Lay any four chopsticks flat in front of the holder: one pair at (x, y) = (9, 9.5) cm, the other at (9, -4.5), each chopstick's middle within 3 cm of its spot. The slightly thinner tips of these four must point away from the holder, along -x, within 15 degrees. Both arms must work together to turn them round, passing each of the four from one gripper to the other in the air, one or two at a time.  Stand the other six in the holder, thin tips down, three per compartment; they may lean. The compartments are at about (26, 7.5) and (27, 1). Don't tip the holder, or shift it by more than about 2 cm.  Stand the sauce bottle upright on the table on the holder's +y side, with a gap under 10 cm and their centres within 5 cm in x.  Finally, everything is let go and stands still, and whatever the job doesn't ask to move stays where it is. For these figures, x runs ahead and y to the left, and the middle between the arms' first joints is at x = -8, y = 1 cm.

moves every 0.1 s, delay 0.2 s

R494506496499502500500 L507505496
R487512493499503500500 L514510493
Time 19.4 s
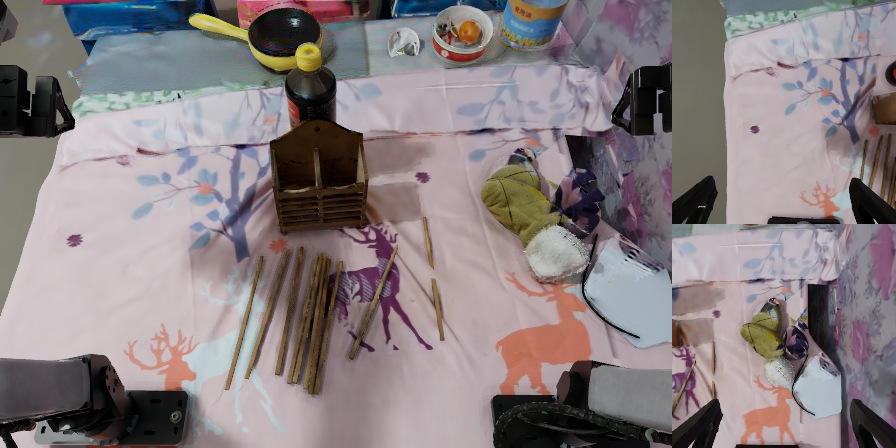C561 R588605342500588548600501499094 L411609341500589546600501497093

R472525484498507500500 L530522484499501499500
R461531476498511500500 L543527478500501499500
R455536471499515500500 L550533473500501499500
R457538472500519501500 L551535473
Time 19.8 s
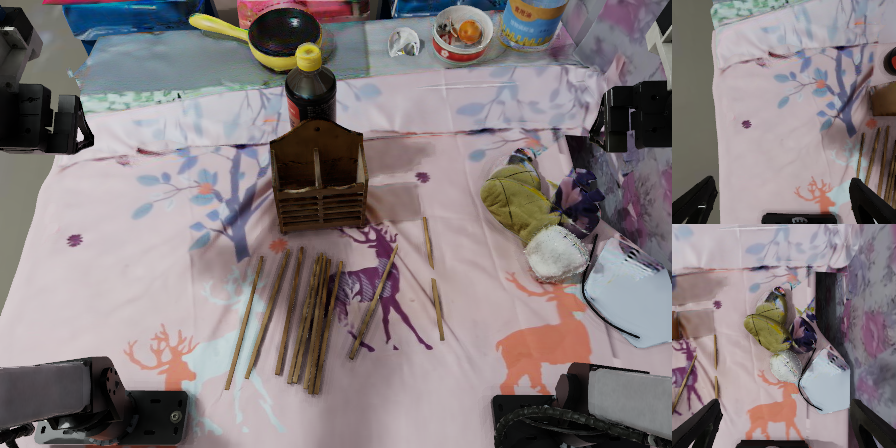C561 R579614338499591542600501500094 L420616336503591542600501492093

R462540474501522501500 L549537475502496498500
R464541476502524501500 L548538477502495498500
R465540477503525500460 L547537478503493497460
R465540477504525501460 L548537478504493497460
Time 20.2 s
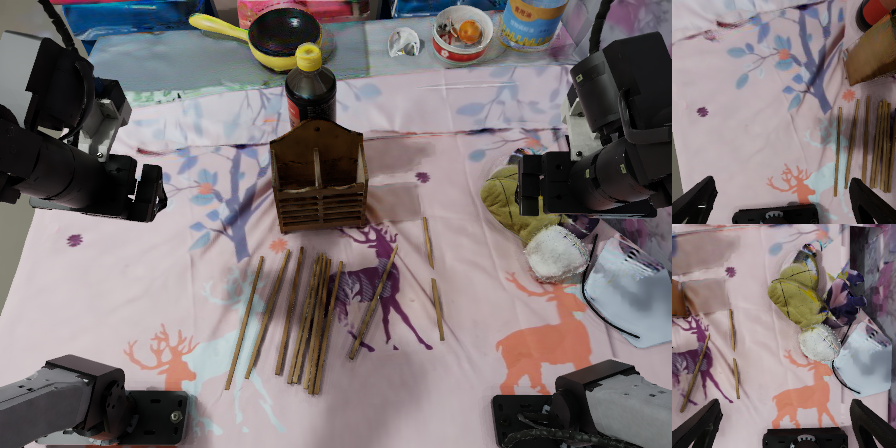C561 R560631325504593535600499492085 L442632322507592537598500483085

R465541476505526501460 L548538477505492496460
R464544476505526501472 L547538477505491496466
R465543476506525501481 L547540478505490495475
R466540478507524502494 L548542478505490495491
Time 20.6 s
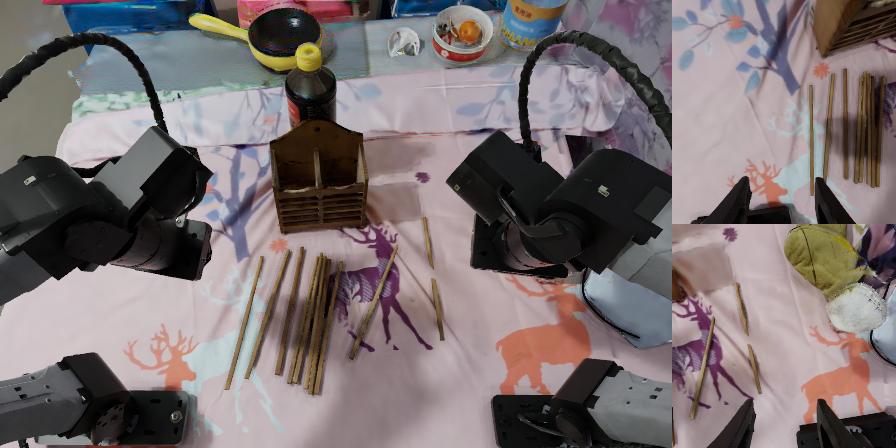C561 R548645316510594533598497480032 L456645312508593536598500478030

R476528485507521503500 L548547478506491494500
R484519491507517503500 L547549478507491493500
R495508499506513502500 L539552484507491493500
R502502502505509500500 L533553490506492492500
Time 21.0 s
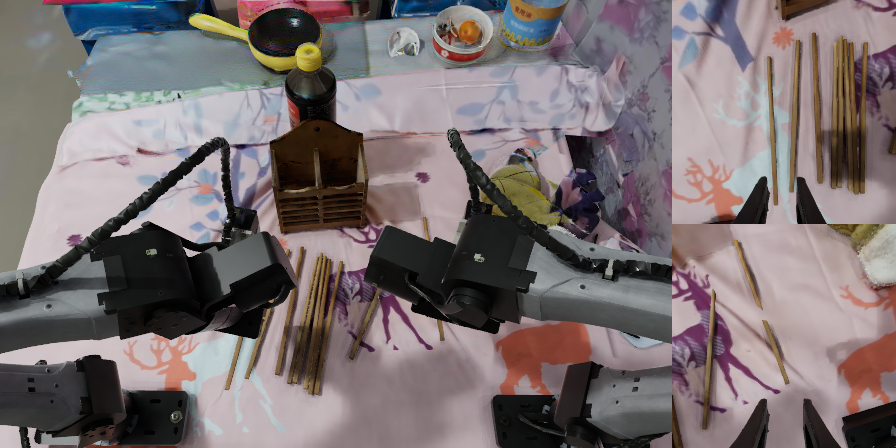C561 R537656308513593533594499466027 L471662301507592537598501478022

R506499503504505498500 L522540499506493492500
R507499502504503496500 L514527505505494493500
R508499502503501496500 L511510507505496493500
R508499502503501495500 L506503506505497496500
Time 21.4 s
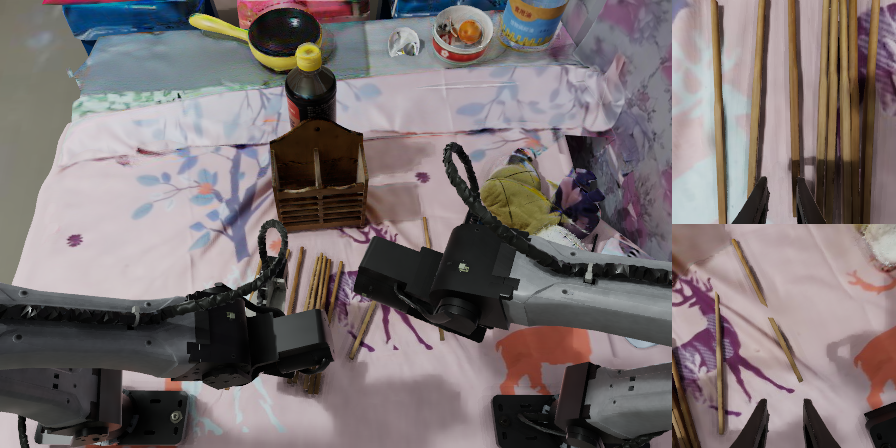C561 R536657308512593535591503459027 L478678297509591540599498483022

R508499501502501496500 L501501505504498499500
R507499500501500496500 L498501504503498501500
R506499499500500497500 L495501503503499502500
R504500499 L495501503503499502500
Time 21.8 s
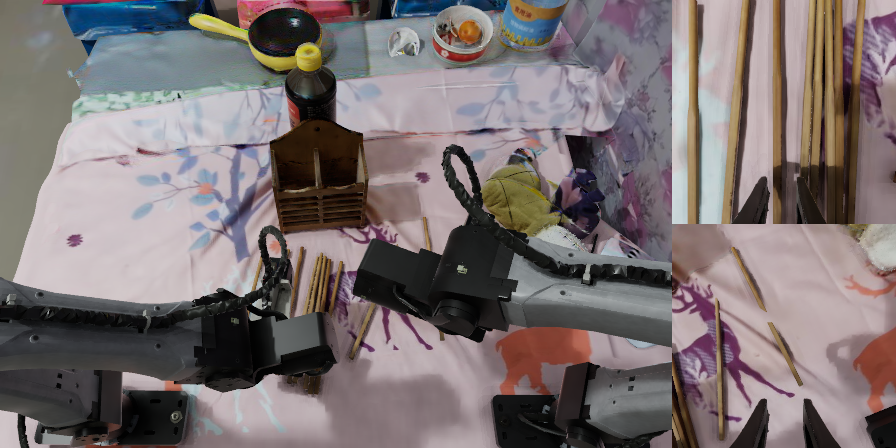C561 R536657309515592537591502458027 L480678298512590541599494484022

R502500499 L495501502502499502500
L496501501
L497501501
L497501500
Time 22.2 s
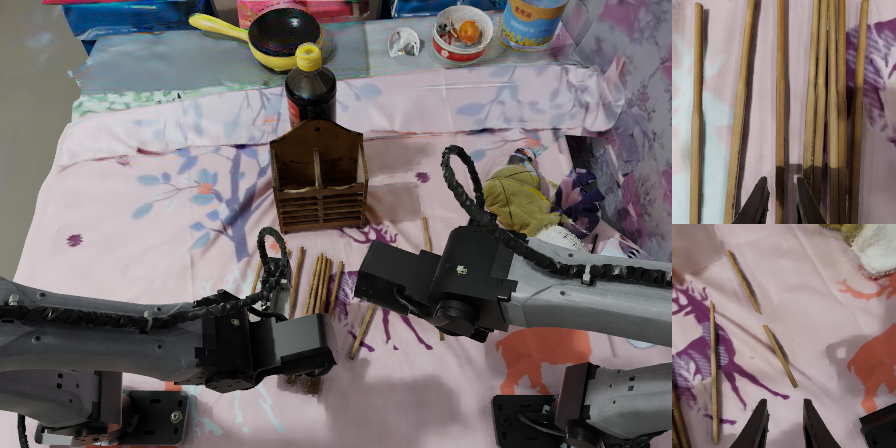C561 R538657309516591537591501458027 L479678299511589543599495485022

L498501499
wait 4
L500504499499501503500
L500508498499502506500
L501509498499502506500
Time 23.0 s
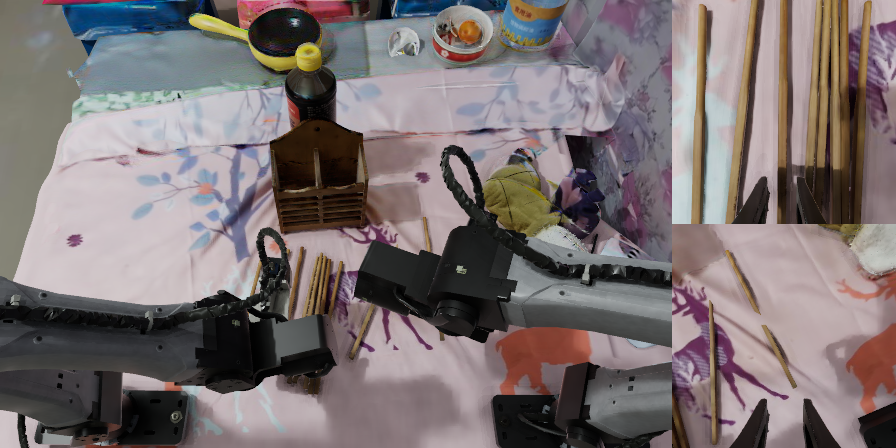C561 R538657308517591537591500458027 L479679299510589544599496485022

L504506498499502503500
L508501500
L509499501
L509501501500501498494
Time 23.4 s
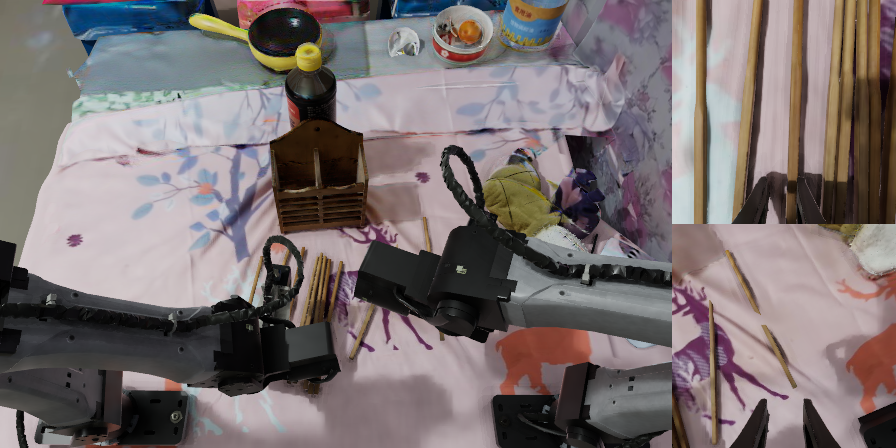C561 R538657308517591537591500458027 L477683298504590543599503485022

L508504501500501498494
L507504500500501499481
L505504500499501499484
L502503499499501500494
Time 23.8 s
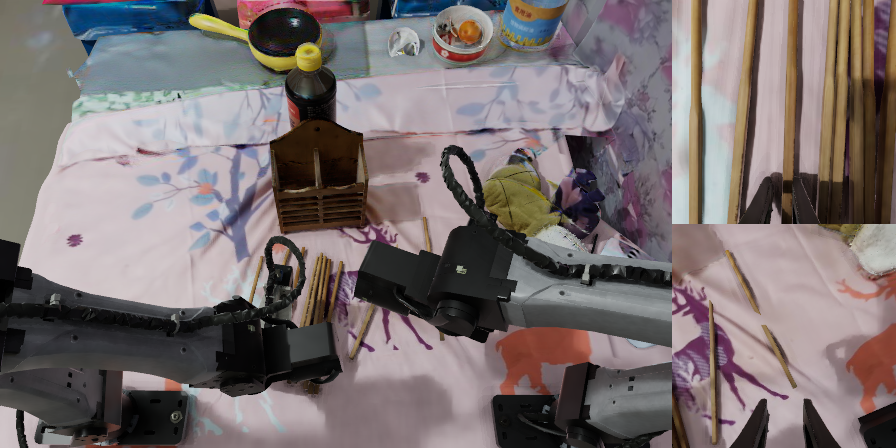C561 R538657308517591537591500458027 L479683299506590544599501484006

L501502499498501501495
L500502499498501501495
hold
L502501499
L502501498
L502501498
L502501498
L502501498
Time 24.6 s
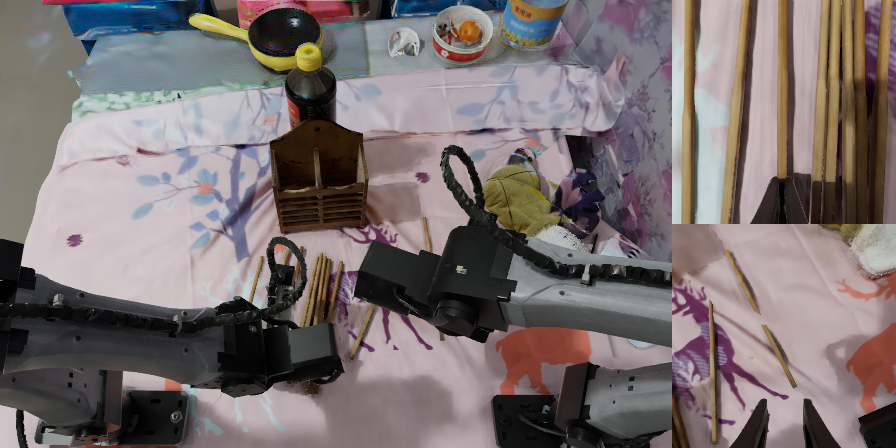C561 R538657308517592537591500458027 L479683299506590544599502484006

L502501498
L502501498
L502501498
L501493498
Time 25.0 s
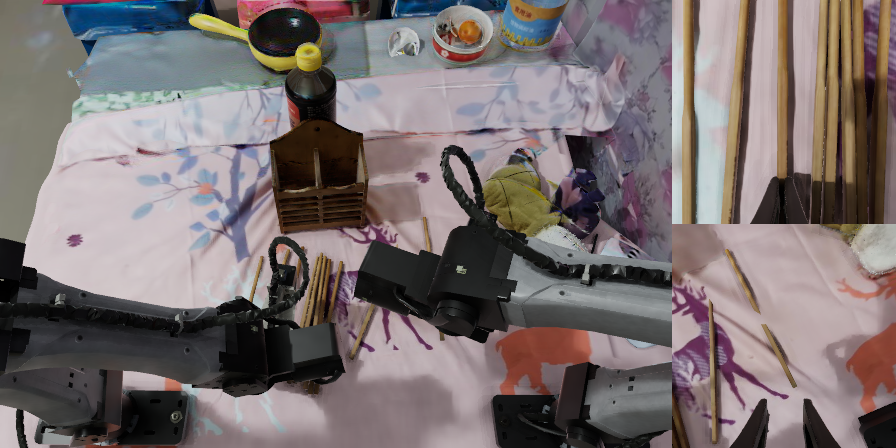C561 R538657308517592537591500458027 L479683299505590544599502483006

L501484499498499499495
L502460497495495495495
L502438497492490491495
L501421499488483484495
L495419500484477482495
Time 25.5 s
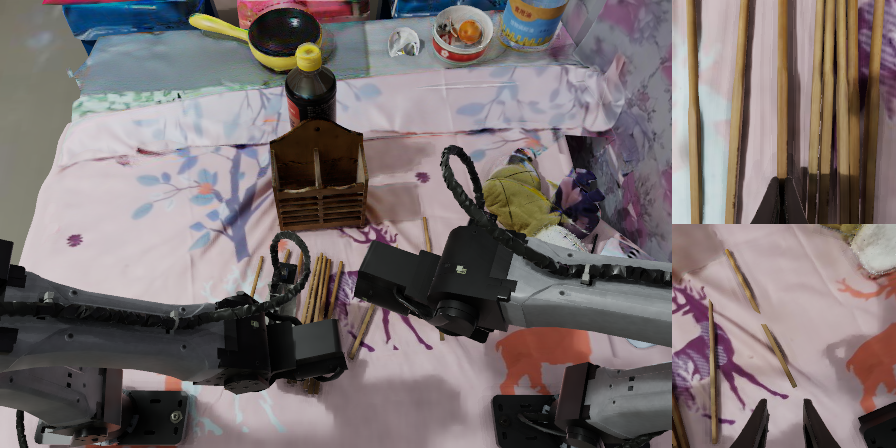C561 R538657308517592537591500458027 L481671298509592538599495487006

L488427501480474482495
L486432501477472482495
R490502498 L488435505476472480495
R480504496 L491435509475473478495
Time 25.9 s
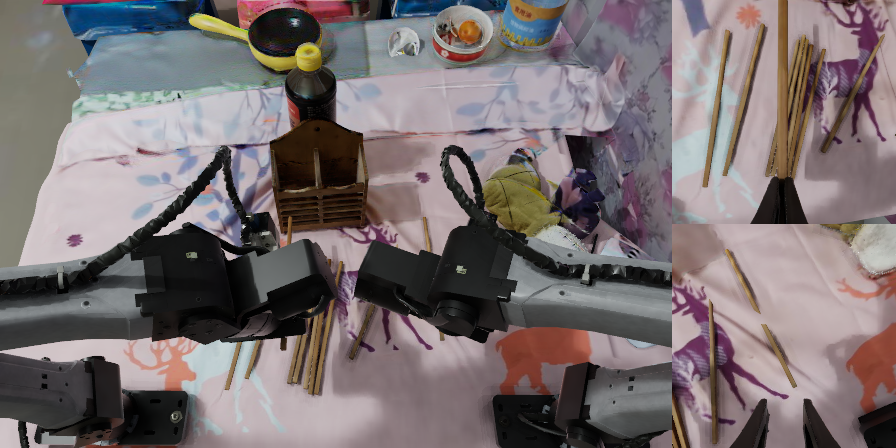C561 R538657308516592537591500458027 L482649301519594528597477511006

R455512491 L494435515476474476495
R435518488 L497436519476476474495
R427528486501502503500 L501438525476478473495
R429534486501503504500 L505442529476479473495
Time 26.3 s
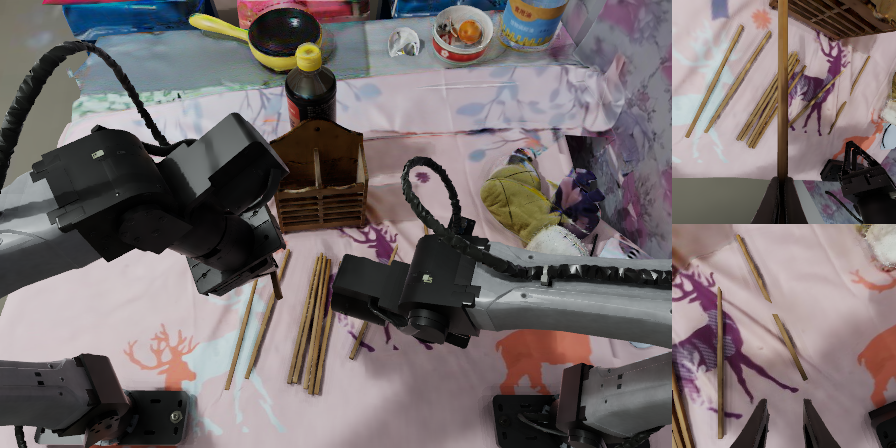C561 R526660306518591536592497462027 L480628310535592516580461546006

R454531491501504504500 L508447534475482472495
R473527496501505504500 L511448538475483470495
R491514499501504503500 L513453541474484469495
R496506501501503502500 L517457543474486467495
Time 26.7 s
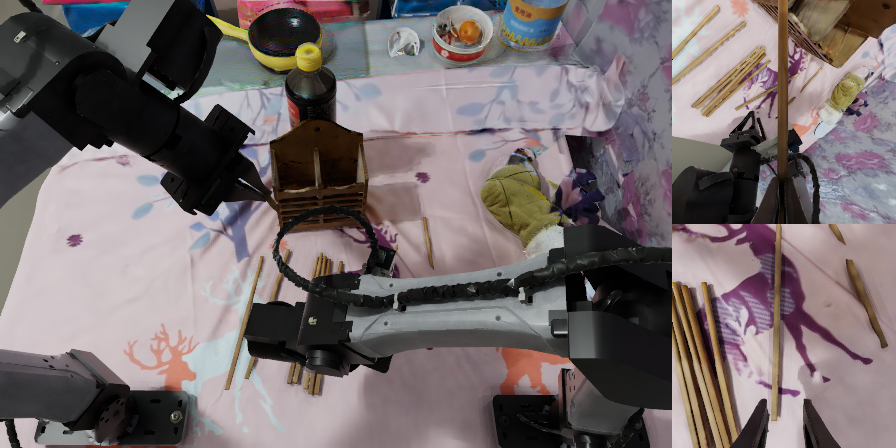C561 R509671302517591537592498461027 L480612327555583508554457573006

R500503500 L519466537474488467495
R502502500 L520473534474489467495
R503502500 L518478522479492473495
R503502500 L516478516486494478495
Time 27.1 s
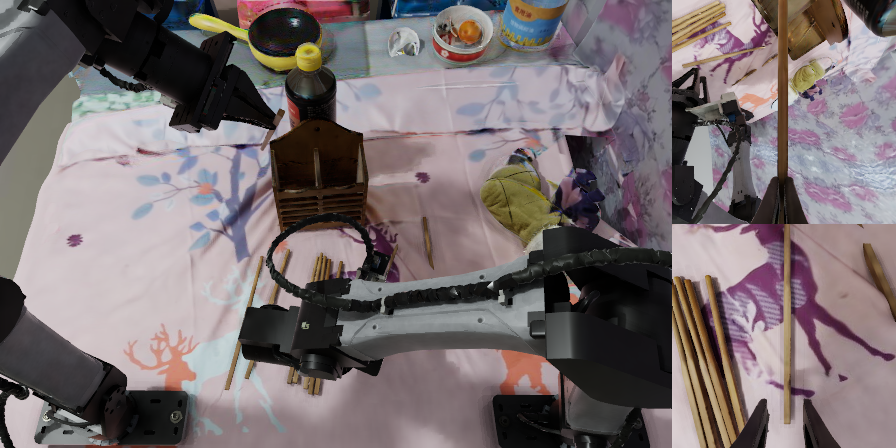C561 R507672302515592537592501460027 L483606343575566500529468590006

R503502500 L511479507493497484495
R503502500 L507482502497499489495
R503502500 L503487500498499493495
R503501500 L502490500499499495495
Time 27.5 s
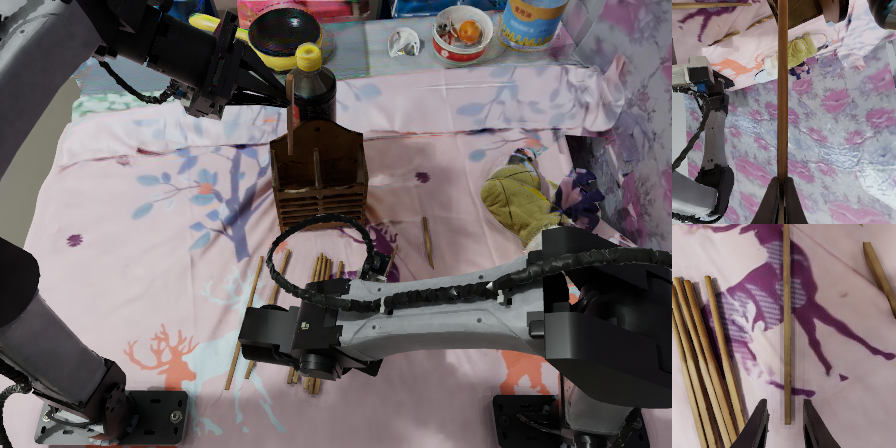C561 R507673302516592537591501459027 L486603347584554497520475595006

R503501500 L501492500500499496495
R503501500 L501492500500500496495
R502501500 L500493499500500497495
L499494499
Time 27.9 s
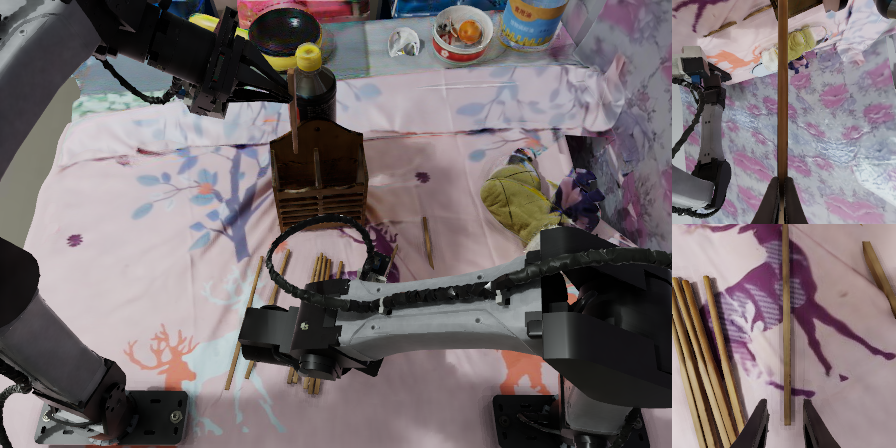C561 R507673302516592537591501459027 L487603347586552496519476595006

L500495498
L500496499
L500497499
L499497498
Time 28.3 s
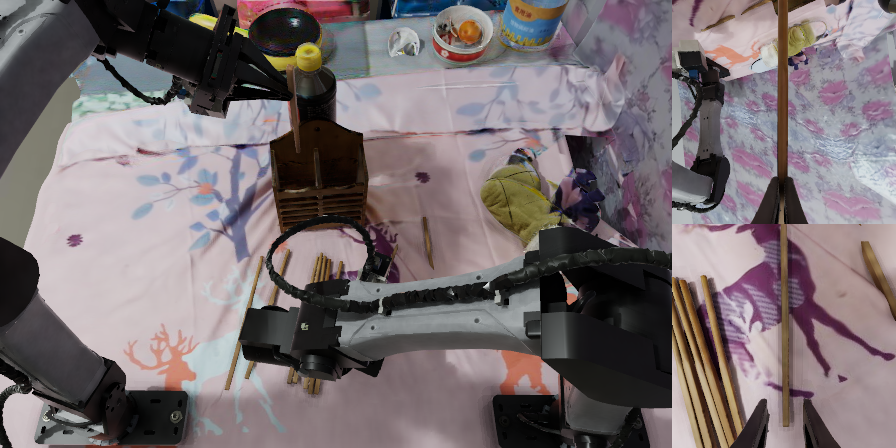C561 R507673302516591537591500459027 L487602347586550496518476595006

L499497498
L500497499
L500498499
L499498499
L499498499
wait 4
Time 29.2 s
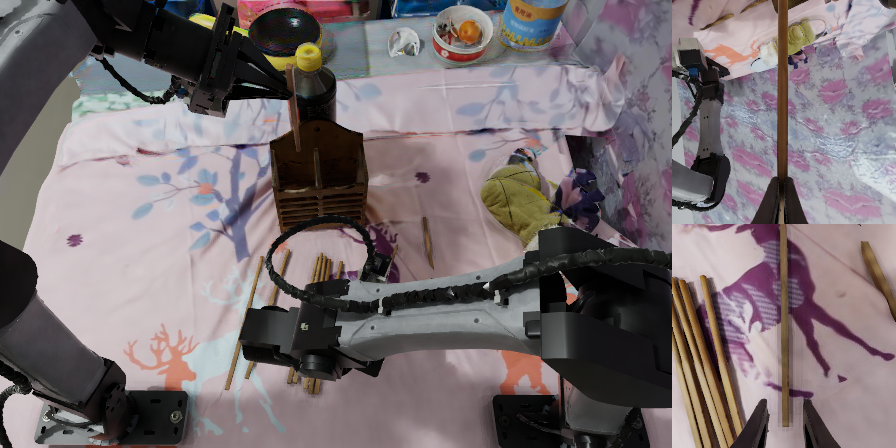C561 R508673302517591537591500459027 L487601347587550496518476595006

R500509500 L500511503
R500518500 L499522506498500500495
R500523501 L499542511496500500495
R497523501 L499557516495500499495
R492516502501499504500 L499565519495501499495
R491511502501499505500 L501568522495501498495
R491509502501499505493 L502560522496501498495
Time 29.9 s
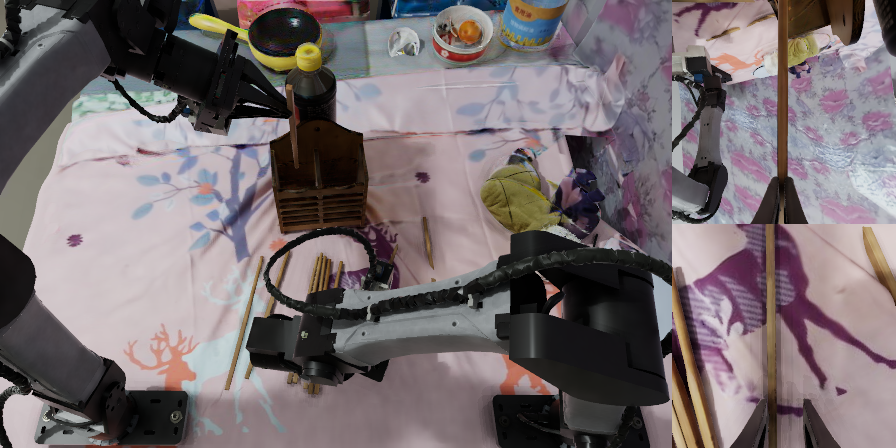C561 R510681302520591536591497459027 L485617350586550494517482597006

R493509502501499504493 L502553518497501498495
R494509501500499503476 L502532512
R495509500500500503479 L502519507
R499508499498500501493 L502512503499501499517
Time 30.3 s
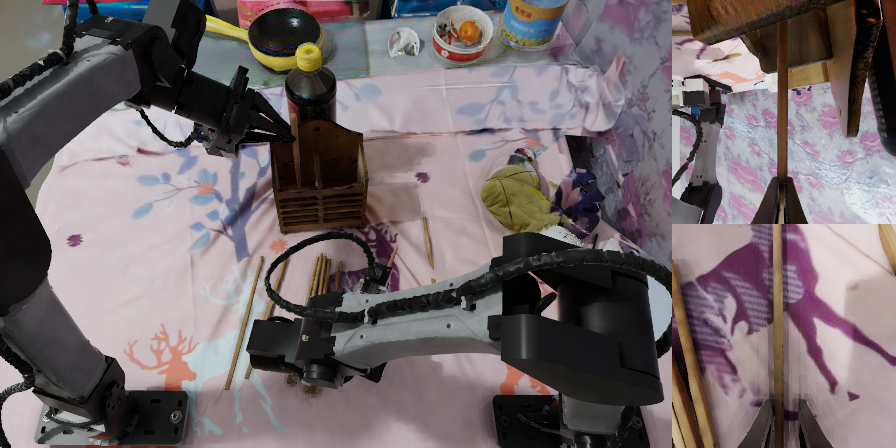C561 R508681303517591539591501459006 L485630354587549493517484597006

R500506499498500501495 L502512501498501499517
R500506499498500501495 L493511501498501500514
R499506498498500501495 L485509502498501501500
R499507498 L471503495505506508500
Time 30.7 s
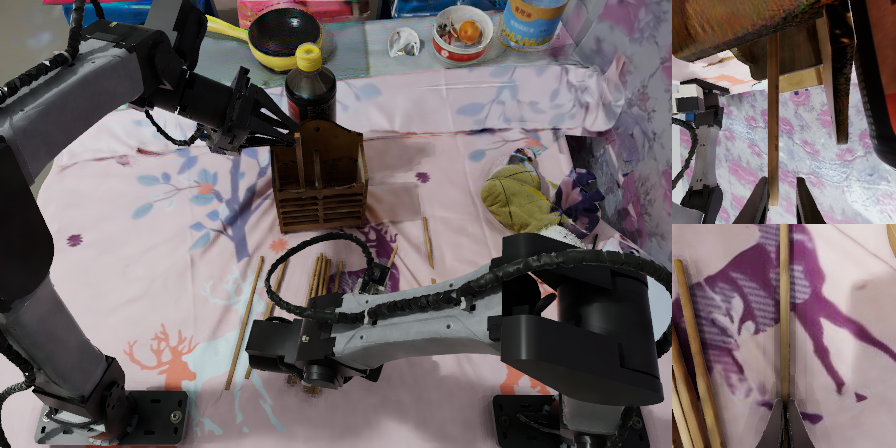C561 R508681303517591539591501459005 L485629355587548493518481597022

R499506498 L463494488512510514500
R499506498 L464492474522517521517
R499506498 L467498461526521527517
R500506498 L471506449529524532509
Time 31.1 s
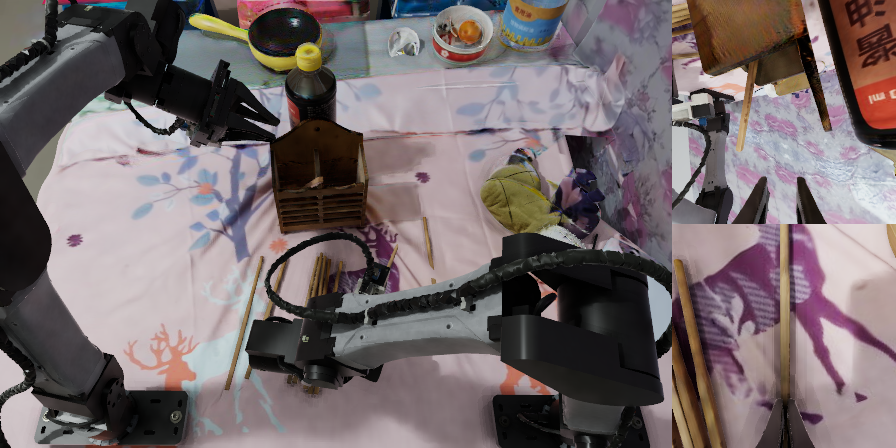C561 R508681303517591539591501459005 L476627356583555496524471592029

R500506499 L473509446531525533500
R500506499 L476522443531527535500
R500507498 L475532446530526535500
R499507498 L473542450530526535500
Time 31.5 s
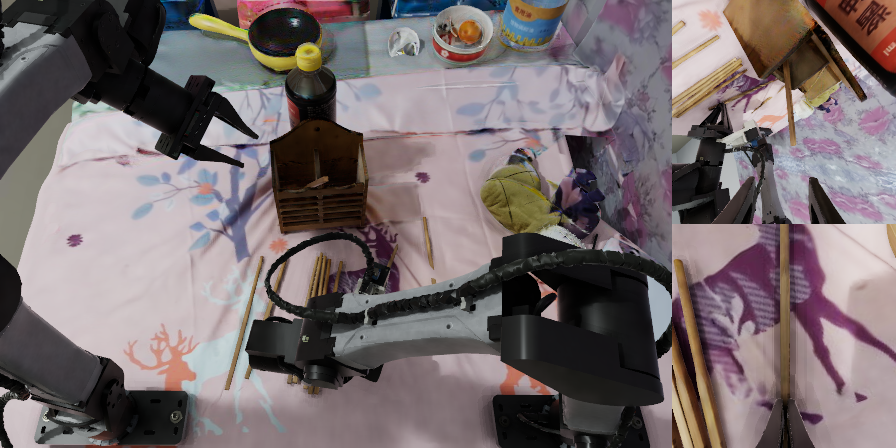C561 R508681303517591539591501459005 L470627336562578500558454567038

R499506498 L472544455532526534500
R499506498 L472546460533526533500
R499506498 L472547464534526532500
R500506498 L471548467534525530500
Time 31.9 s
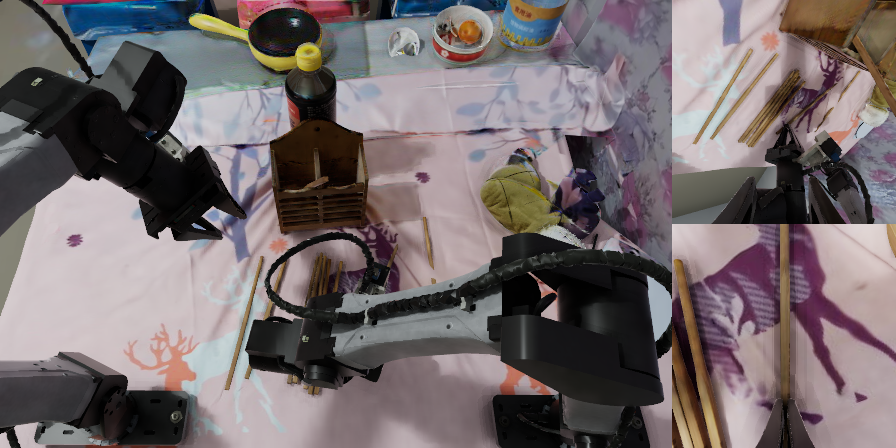C561 R508681303517591539591501459005 L465638317541591506583460537038

R500507499 L471548470534524529500
R500506499 L472541477532521526500
R500507498 L474534484531518524500
R499507498 L479521496525510518500
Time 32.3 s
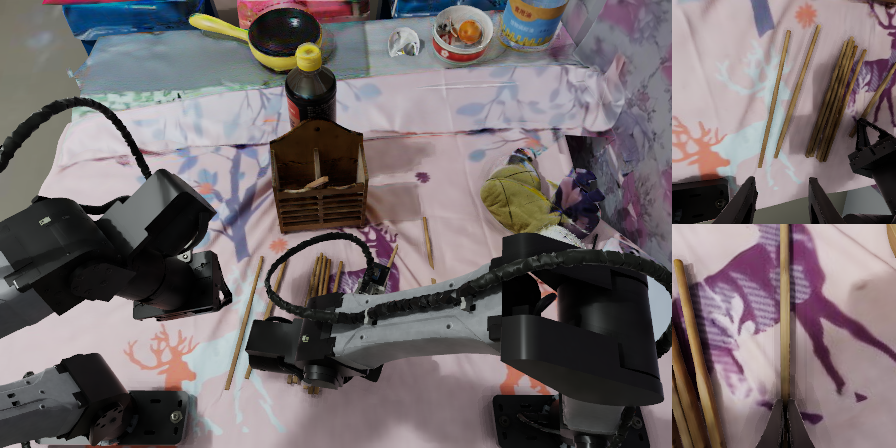C561 R508681303517591539591501459005 L457656297521595523598481490038

R499506498 L483513504521504513500
R500507498 L487504512515497507500
R499506498 L489502512511496506500
R499506498 L491500510508496504500
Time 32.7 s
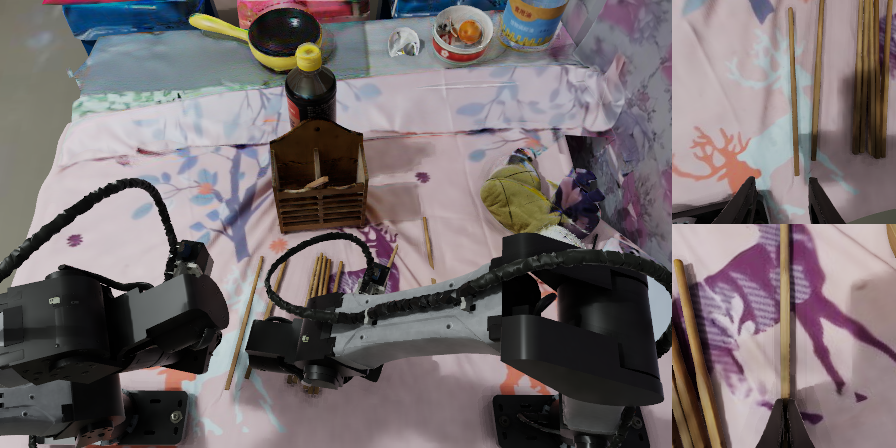C561 R508681303517591539591501459005 L455661294516592535597492478038

R500506499 L493500509507497504500
R500506499 L493501507506497504500
R500506498 L493501507506498504500
R499507498 L494501506505498503500
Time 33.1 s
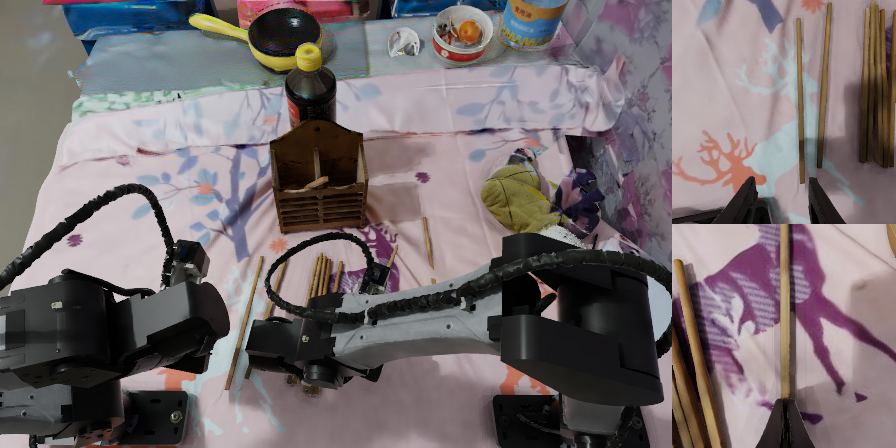C561 R508681303517591539591501459005 L454660295514591539598493480038

R499506498 L495501504503499503500
R500506498 L497501502
R499506498
R499506498
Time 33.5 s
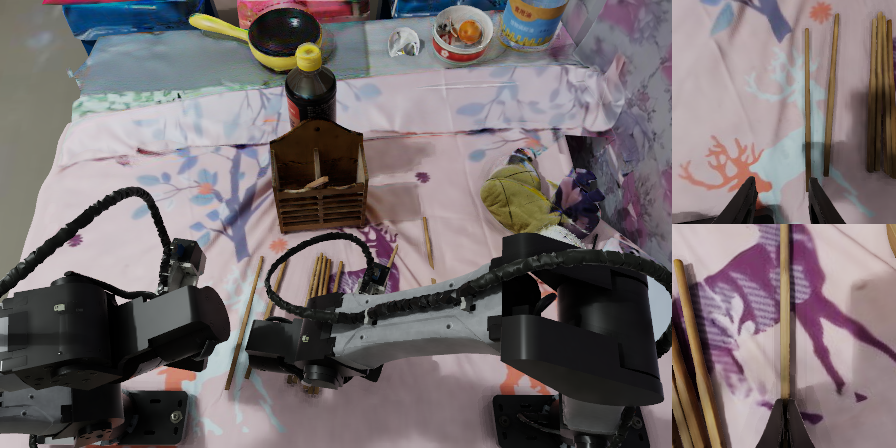C561 R508681303517591539591501459006 L453661297512590543598497481038

R499506499
R500506499
R502500499497500504495 L507503498
R504493499495499508495 L514505497
R512472502492500517495 L533512493
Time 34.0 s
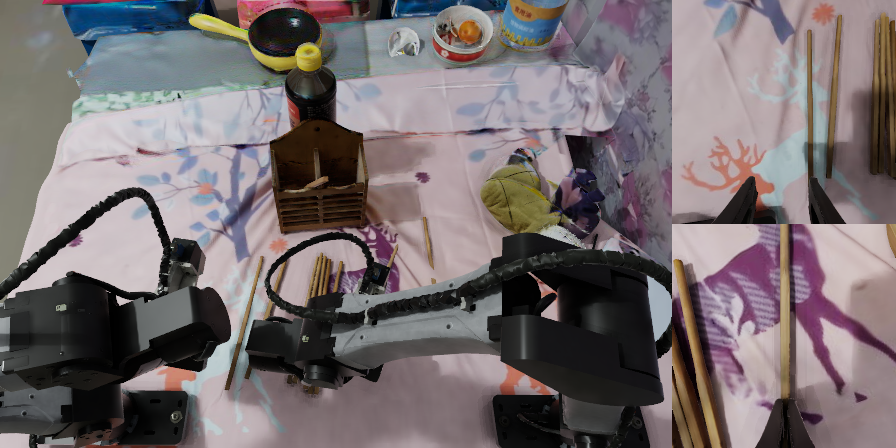C561 R508681303516591539591501459006 L453661297511590543598497481038

R517451505488502526495 L549516492
R514429512487504534495 L564519490500498495500
R508418515487504537495 L573516491501496491500
R506419516485503534495 L575515491501495487500
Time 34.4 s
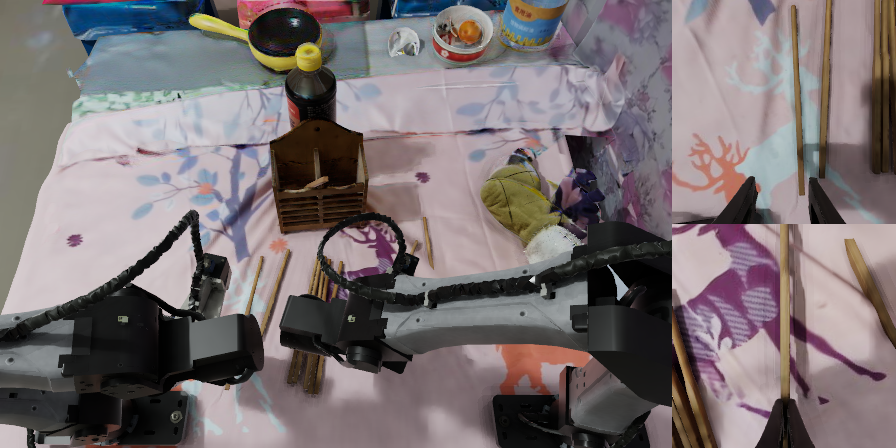C561 R517667307496595531586519453006 L463670292502591540597508477038

R505421514483501530495 L571517491502496487500
R496418517483501531495 L551517494501496489500
R490414518484500532495 L534515498501496491500
R484413520484500533495 L521505501501497491500
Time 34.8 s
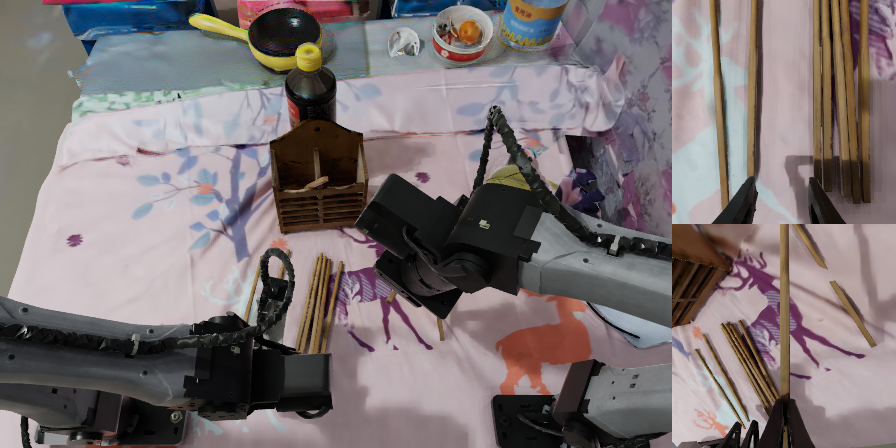C561 R521647315475594521573533440006 L479677289505591541597505478038

R480414521483500533495 L515500501501498493500
R473421525481501533495 L509499501501499496500
R469426526479502533495 L505499501
R465431530477503535495 L504499501
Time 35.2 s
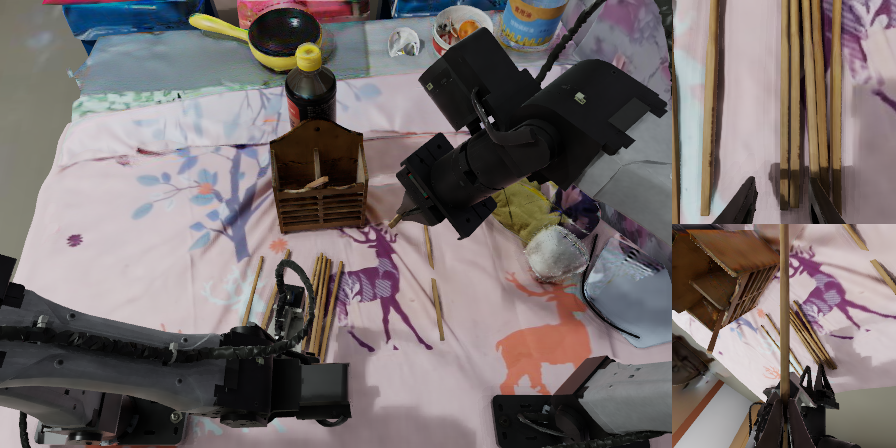C561 R518622327450585512555543428006 L483679289510590542598499480038

R462434533475505537495 L503500501
R464447532472504537495 L503500501
R466459529471503536495 L503499500
R474470519476501530495 L502499500
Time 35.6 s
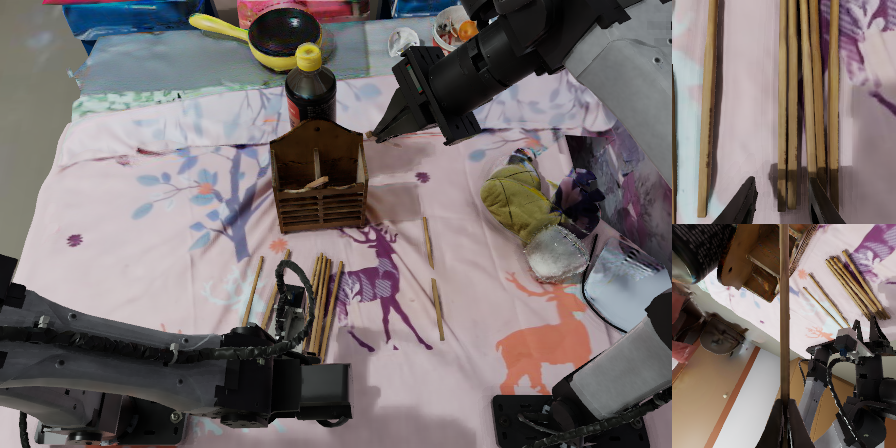C561 R509607341427569500535537414006 L483679289510590543598499481038

R480474511483499526495 L502498500
R486472505493498520495 L502498500
R490471502500498516495 L502499500
R493476501502498512495 L502499500
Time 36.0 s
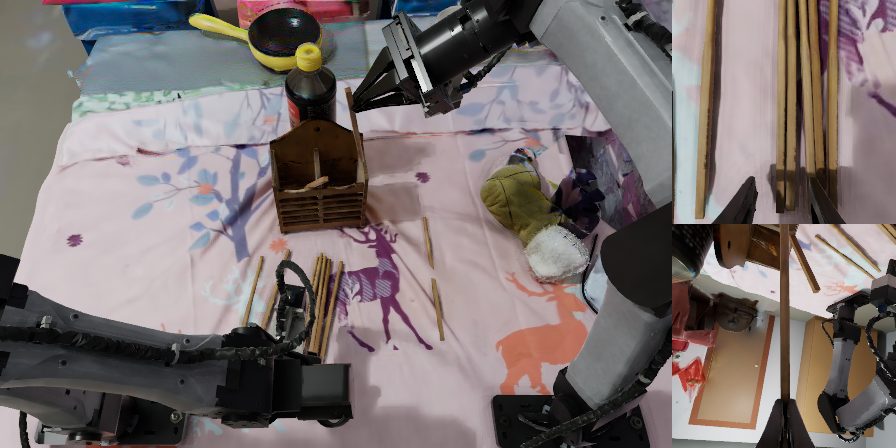C561 R503606346415552489525520405006 L483679289510590543598498481038

R494479502504498511495
R495480502504498510495
R496481502505498509495
R497484501504498507495
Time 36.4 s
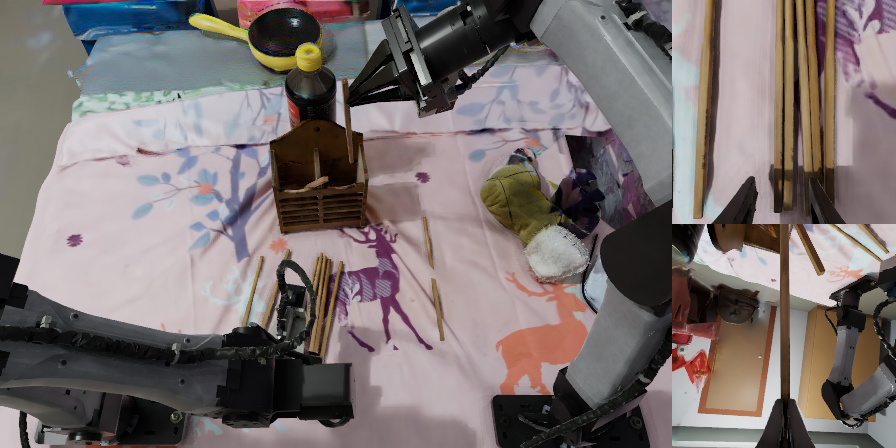C561 R502605346414549488524519405006 L484679289510590543598498481038

R499487500504498505495
R499490499503499504495
R500492499503499502495
R500494499
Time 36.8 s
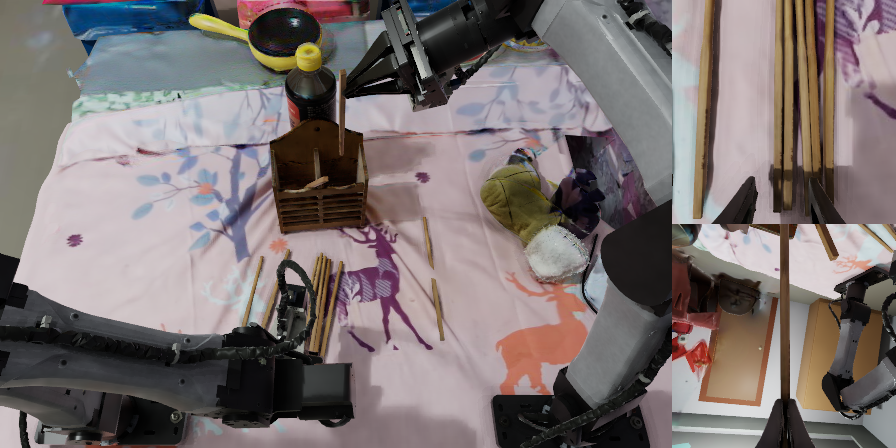C561 R501602346411544488524522405006 L484679289510590543598498481038

R501496498
R501498498
R502500498
R501500498
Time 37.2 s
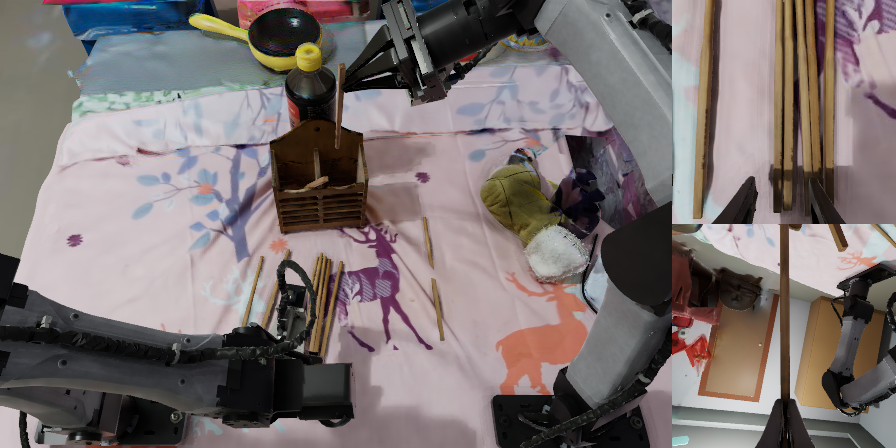C561 R501601347411543488524524406006 L484679289510590543598498481038

R501500498
R501500498
hold
hold
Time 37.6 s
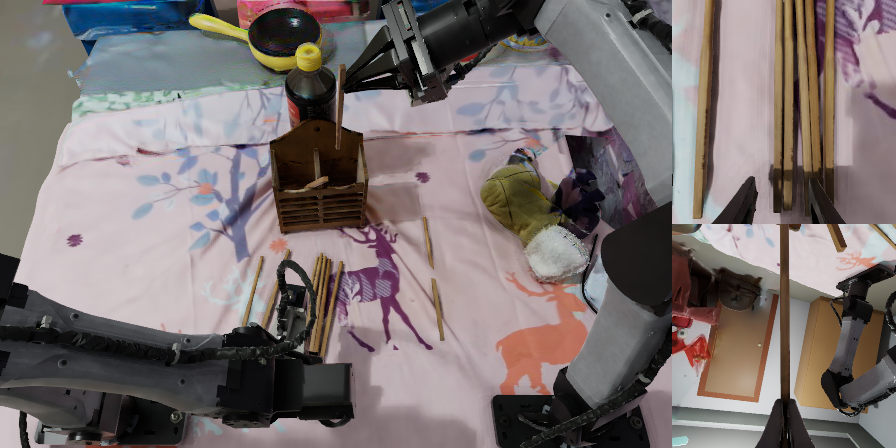C561 R501601346411544488524524406006 L484679289510590543598498481038

hold
hold
hold
hold
